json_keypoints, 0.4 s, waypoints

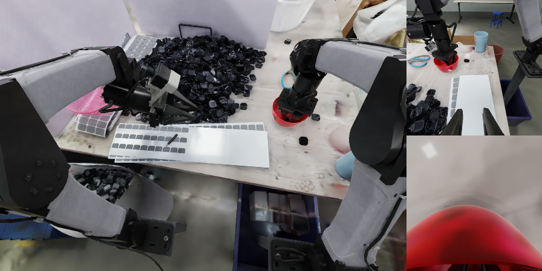R 402 -194 18, -6 -3 -100, -41 -91 5, 15. L 289 96 190, -1 -95 -31, -100 1 1, 26. Camera 56 5 553, 43 13 -90, 13 -99 -8
{"right": {"points": [408.9, -190.6, 137.6, 408.8, -178.1, 17.0, 394.8, -209.7, 18.7]}, "left": {"points": [290.0, 210.3, 226.3, 266.1, 96.2, 189.8, 311.8, 95.9, 189.3]}}

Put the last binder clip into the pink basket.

{"right": {"points": [379.5, -191.3, 239.6, 403.9, -164.6, 124.0, 396.2, -195.4, 119.7]}, "left": {"points": [289.6, 164.8, 227.8, 266.1, 50.7, 191.1, 311.7, 50.5, 190.8]}}
